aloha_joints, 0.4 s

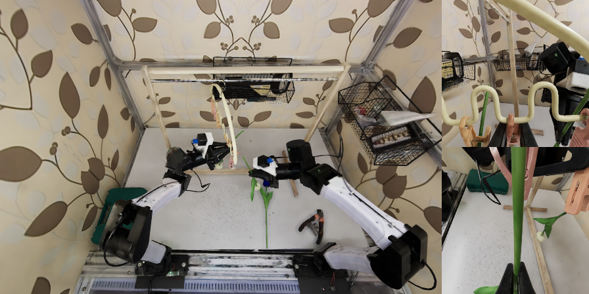R joints 29 74 64 -28 -43 -41, 259 -36 267, 19 87 -45, 97 -10 21, 4. L joints -20 83 47 58 54 -13, 319 52 348, 26 -94 22, -96 -28 -8, 15. Camera -131 76 900, 63 1 -77, 1 -100 0
[-0.343, 1.451, 0.812, 1.020, 0.934, -0.227, 0.16, 0.502, 1.298, 1.115, -0.485, -0.742, -0.723, 0.04]

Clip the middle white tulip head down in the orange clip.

[-0.356, 1.452, 0.801, 1.048, 0.908, -0.237, 0.10, 0.421, 1.482, 0.872, 0.347, -0.959, -0.269, 0.00]
